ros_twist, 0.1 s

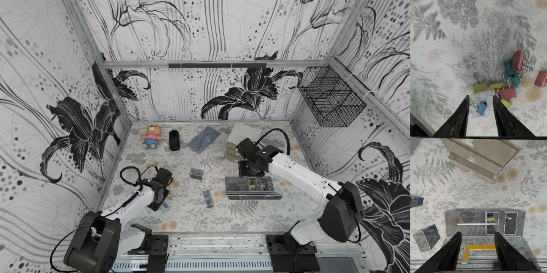R 273 -147 151, 31 0 -95, -2 -100 0, 56. L 186 283 37, 20 19 -96, 87 -49 8, 39. Camera -123 51 882, 64 0 -76, -1 -100 0

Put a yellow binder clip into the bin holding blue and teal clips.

right_twist: {linear: {x: 0.000, y: 0.000, z: 0.000}, angular: {x: 0.00, y: 0.00, z: 0.00}}
right_gripper: {position: 0.056}
left_twist: {linear: {x: -0.015, y: 0.009, z: -0.074}, angular: {x: 0.10, y: 0.30, z: 0.01}}
left_gripper: {position: 0.043}
